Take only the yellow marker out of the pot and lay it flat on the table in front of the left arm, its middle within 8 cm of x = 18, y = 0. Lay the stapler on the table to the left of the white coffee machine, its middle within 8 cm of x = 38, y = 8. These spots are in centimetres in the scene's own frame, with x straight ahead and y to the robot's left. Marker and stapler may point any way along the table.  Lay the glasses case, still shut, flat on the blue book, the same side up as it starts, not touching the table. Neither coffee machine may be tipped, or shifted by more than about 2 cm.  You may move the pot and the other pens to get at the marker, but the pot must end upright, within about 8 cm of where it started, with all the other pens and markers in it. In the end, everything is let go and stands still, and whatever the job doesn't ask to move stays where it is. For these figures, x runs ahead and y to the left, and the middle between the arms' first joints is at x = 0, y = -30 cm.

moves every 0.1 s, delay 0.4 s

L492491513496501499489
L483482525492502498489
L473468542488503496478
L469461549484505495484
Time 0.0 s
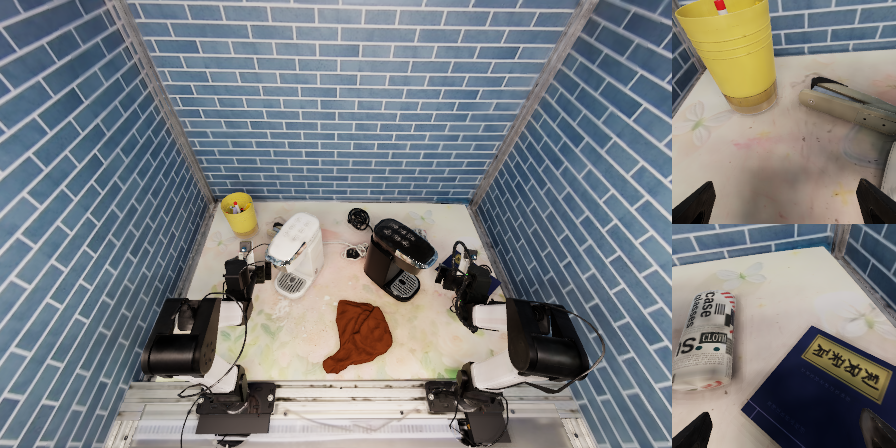C551 R608707371515548587598503482093 L435701373490539592599509507094

L470467548478507494475
L472483543473509493483
L472498538470509492471
L471503536470509491479
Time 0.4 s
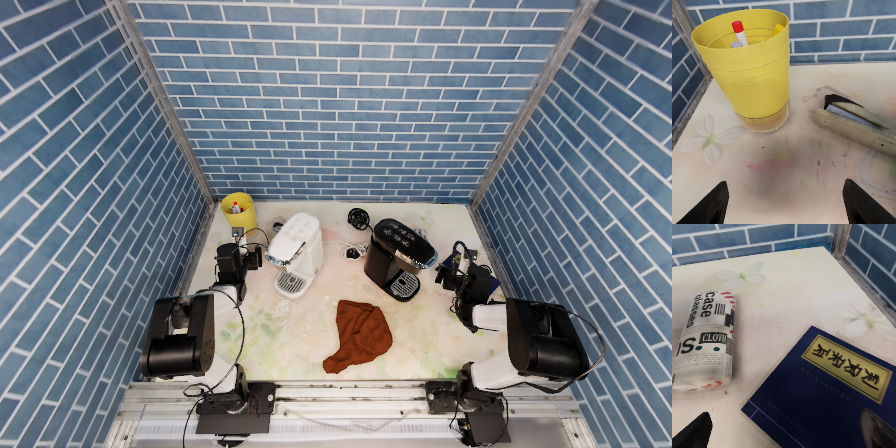C551 R608707371515548587598503482093 L425688387489542590599506509068

L470508536473508492489
L469511536476508492500
L477519526480507493500
L484525517483506494500
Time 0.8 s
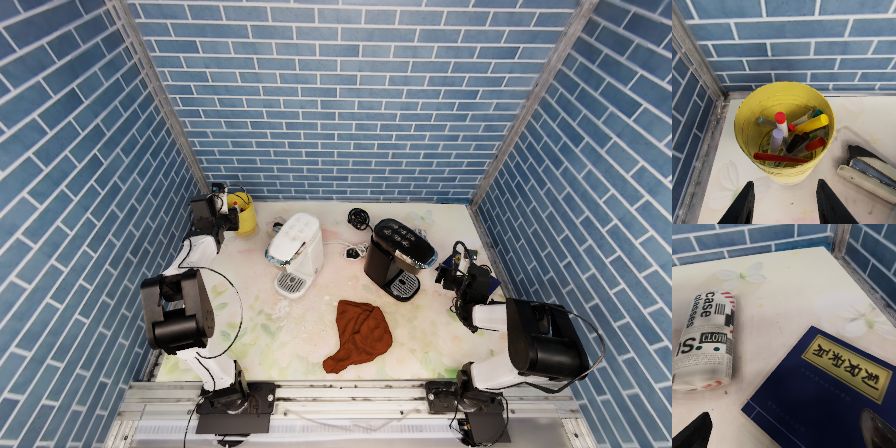C551 R608707371515548587598503482093 L412675407495556582600502505031

L494526503486505495500
L499520499489504496500
L502513496493503497500
L502508496496503498500
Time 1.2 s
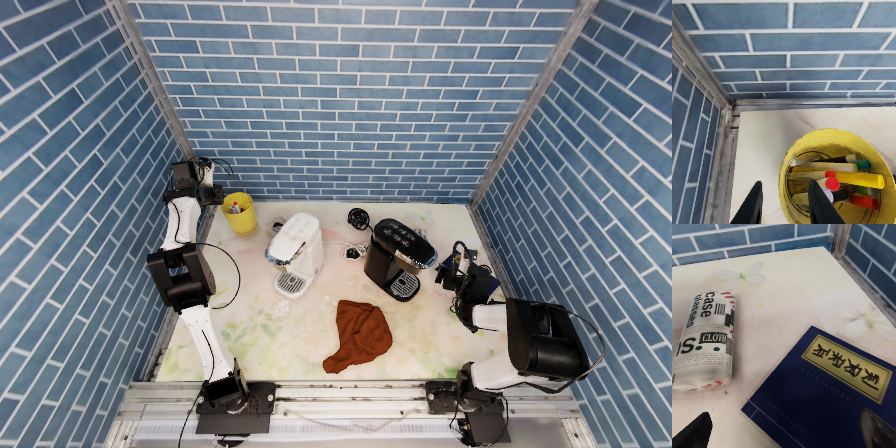C551 R608707371515548587598503482093 L399674423500567574600499501031

L502506496497503498500
L501505497498502499500
L501504498498502499500
L500504499
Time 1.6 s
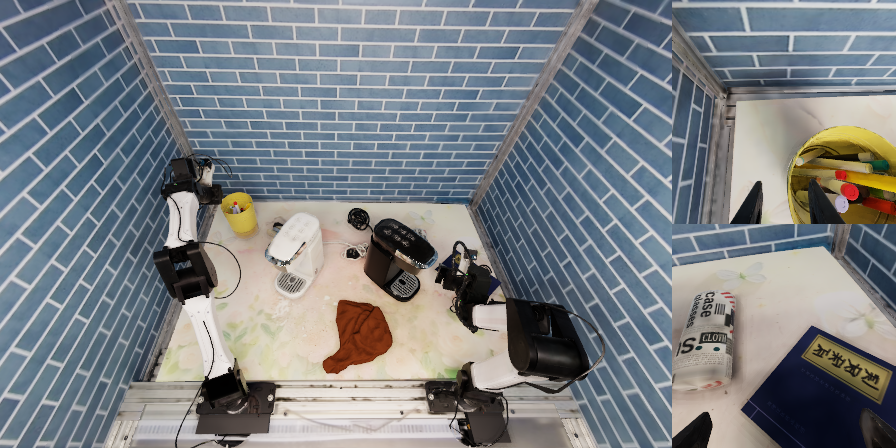C551 R608707371515548587598503482093 L399678423503572569600496500031

L500503499
L500503500
L500503500
hold
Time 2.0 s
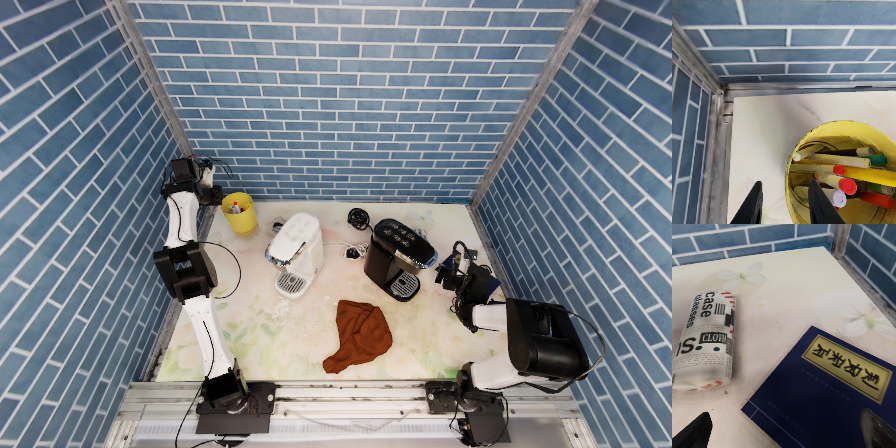C551 R608707371515548587598503482093 L399678422504573568600496499031

hold
hold
hold
L503509504
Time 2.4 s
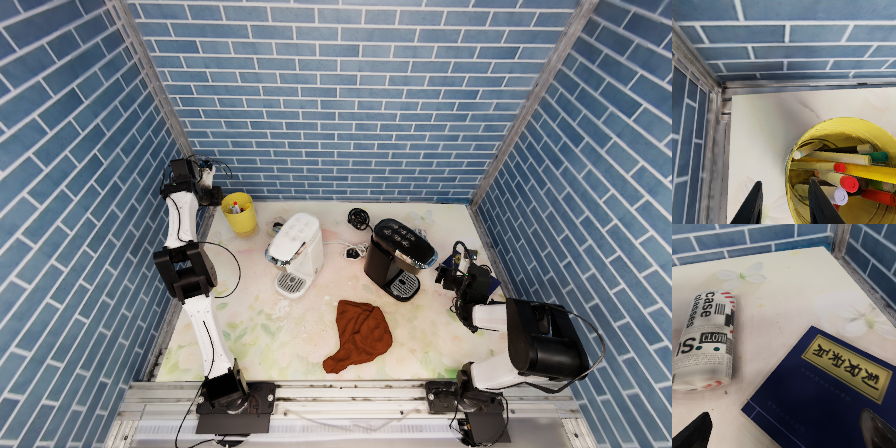C551 R608707371515548587598503482093 L399679422505574567600495498031

L506520507
L506527510
L504531510
L503522511
L503516510
L502510508
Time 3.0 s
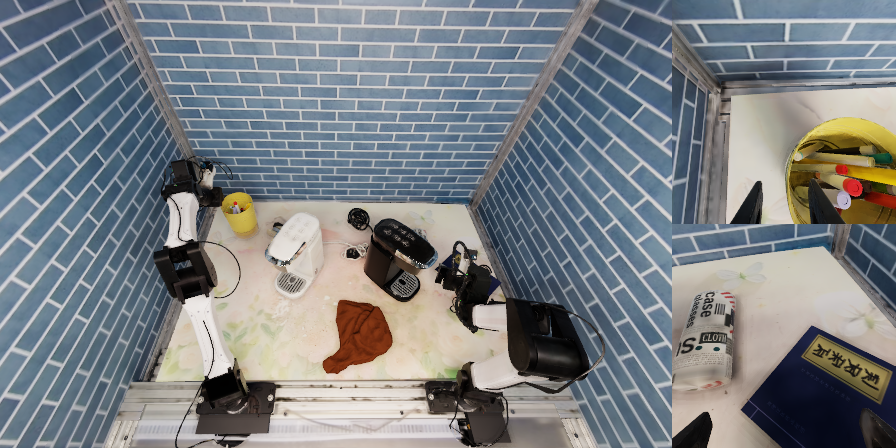C551 R608707371515548587598503482093 L399683423505574567600495498031

L502506505
L502506503
L502506502
L502506502
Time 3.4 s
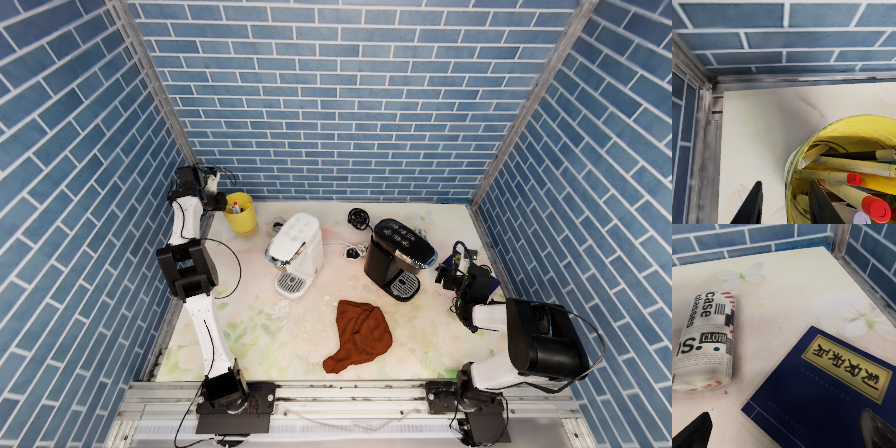C551 R608707371515548587598503482093 L399688425506574567600495497031

L502506502
L502505501500499500491
L501504501500499500491
L500502500500499500483
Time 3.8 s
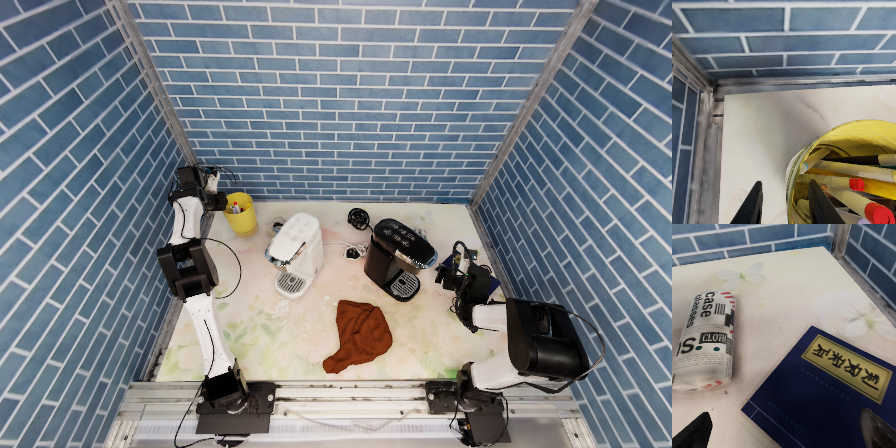C551 R608707371515548587598503482093 L399688425505573568600495497031

L498498500500499500485
L499499499500499500488
L498499498499499500493
L499500498499500500495
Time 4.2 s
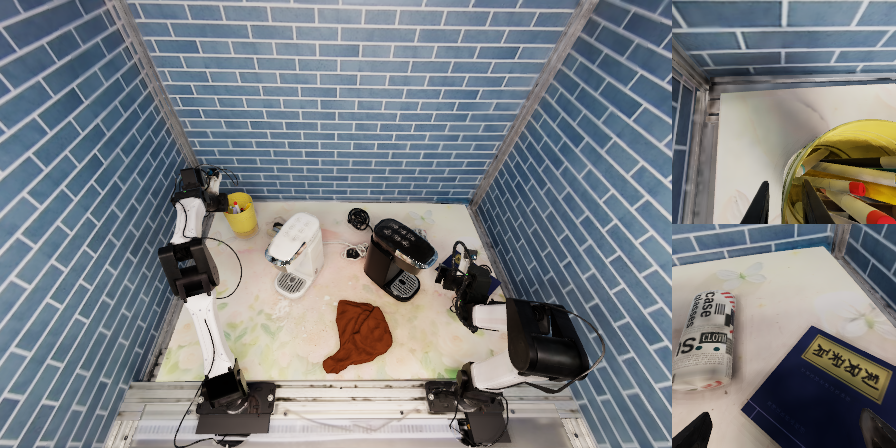C551 R608707371515548587598503482093 L400690426505573568600495498019

L499500498499500500495
L499499495499492500494
L498500491499484500494
L497500485499474500494
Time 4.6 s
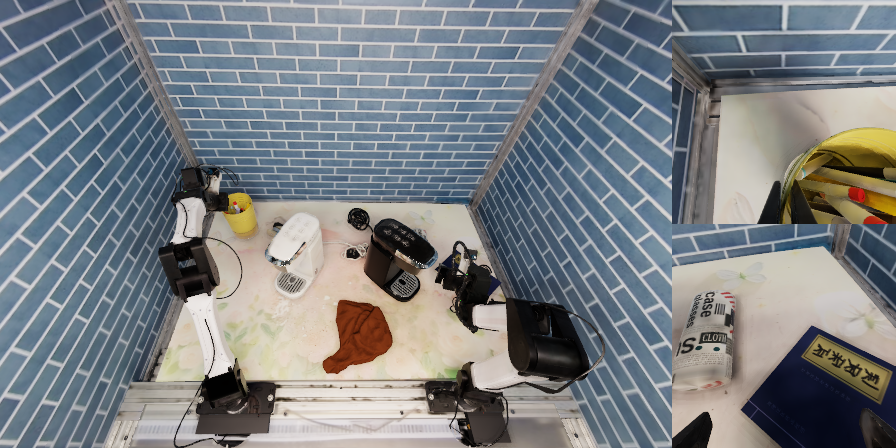C551 R608707371515548587598503482093 L400690426505573568600495498008

L498500482499467499494
L498500479498462498494
L501500480499461499494
L504500480500460499494
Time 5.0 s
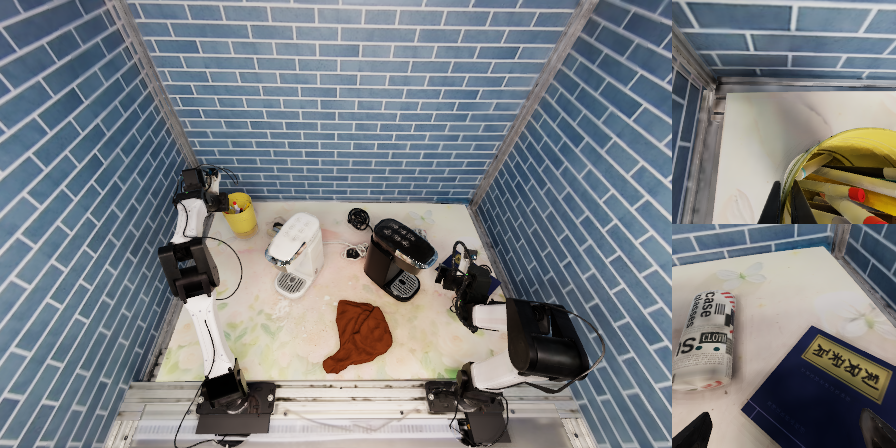C551 R608707371515548587598503482093 L399689425496572569600496509008

L503500478500458499494
L503499478500458499494
L504499478500459499494
L504499481500465499494
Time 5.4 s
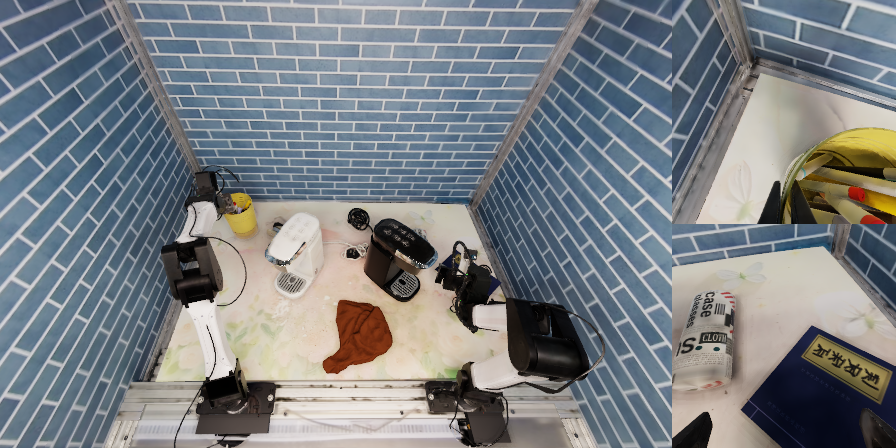C551 R608707371515548587598503482093 L400690421475573564592497539007

L501499484500470500494
L497499486500478500494
L495499487499484500494
L495498490499490501494
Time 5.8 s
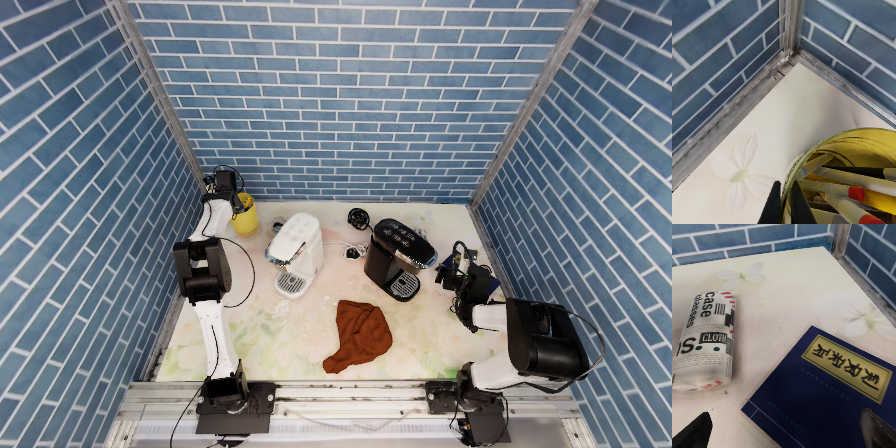C551 R608707371515548587598503482093 L403690416452573548568497573007

L496498492498493501494
L496498494498496502494
L497498496498497502494
L497498496
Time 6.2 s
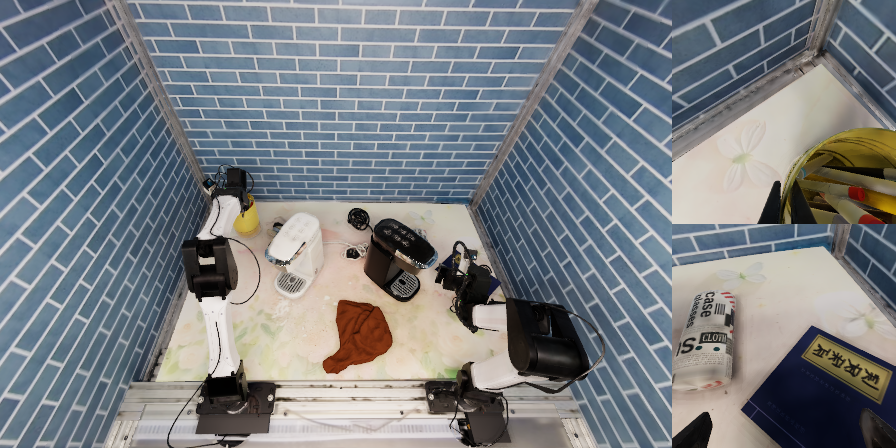C551 R608707371515548587598503482093 L403690413445573541555495583007

L498498498
L498499499
hold
hold
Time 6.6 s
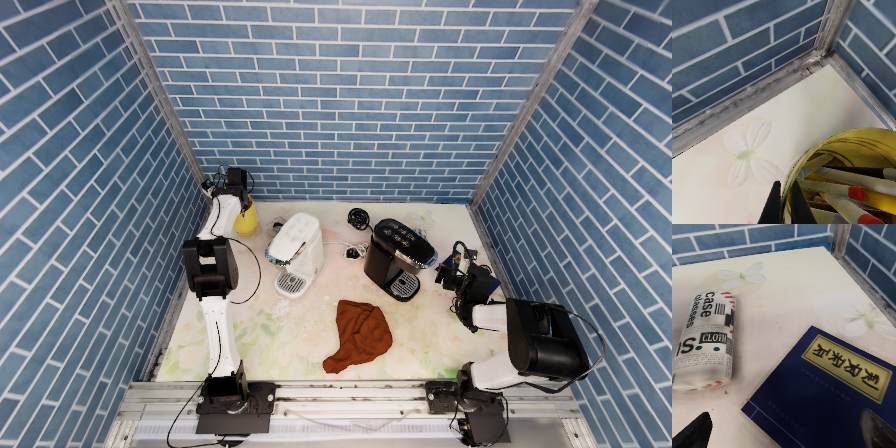C551 R608707371515548587598503482093 L403690412444573538552496585007

hold
hold
hold
hold
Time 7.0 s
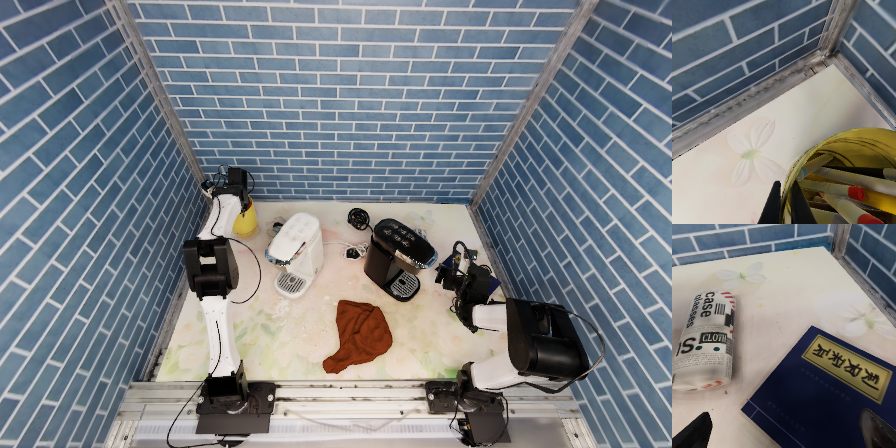C551 R608707371515548587598503482093 L403689412443573537552497586007

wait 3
L500499501501500500524
L500499501501500500524
L500499501501500500518
L502500502
L502500502
L502501501
L506488498
L510476495
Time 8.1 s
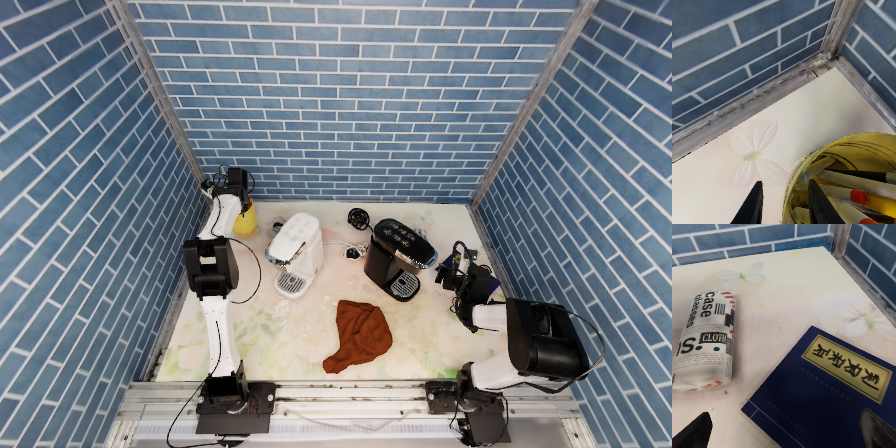C551 R608707371515548587598503482093 L402689412441572537551498586030

L512470494499507499500
L514469494498514499500
L513476495496524500500
L512477497497533500500
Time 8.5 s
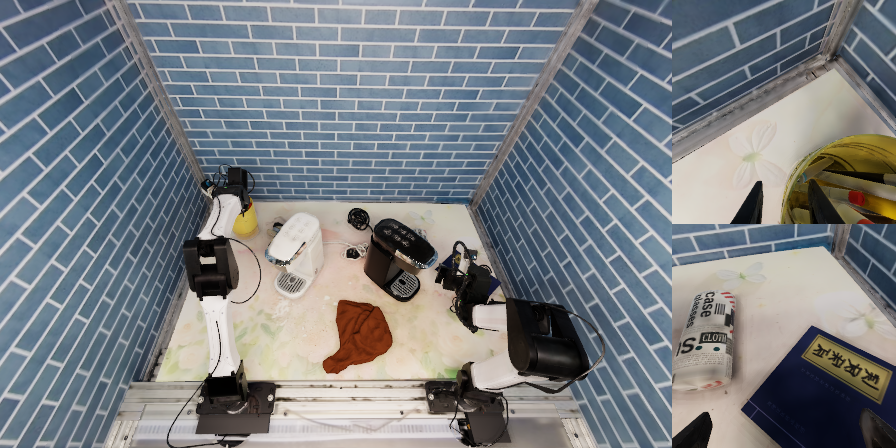C551 R608707371515548587598503482093 L402687412441572537551497586030

L512478504499539501491
L510479511502541501491
L511480516504543502495
L515482518505545502500
